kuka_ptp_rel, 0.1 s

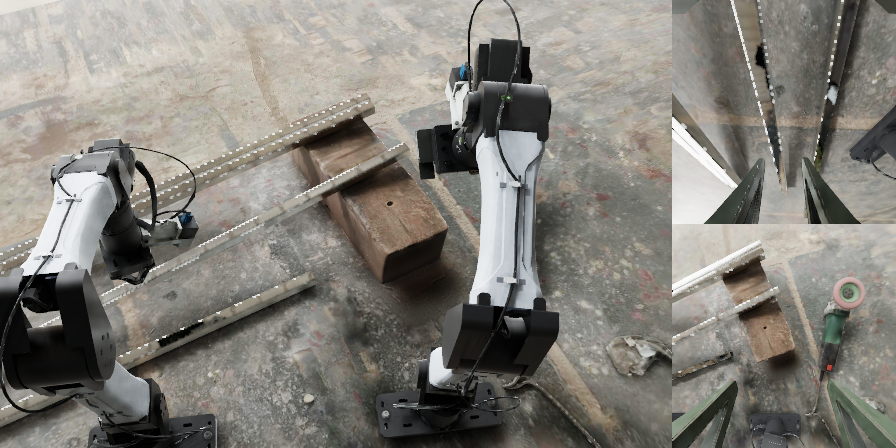R joints -13 76 99 -84 -7 -11, 272 -271 317, 49 1 -87, 0 -100 -1, 92. L joints 0 84 69 -75 -4 72, 247 246 140, 1 8 -100, -95 -32 -3, 40. Camera -280 -25 963, 58 -7 -81, -12 -99 0

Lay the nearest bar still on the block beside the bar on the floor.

L: PTP_REL {A1 -1.83, A2 2.57, A3 1.34, A4 1.43, A5 1.50, A6 -1.64}
L: GRIP(39.9)
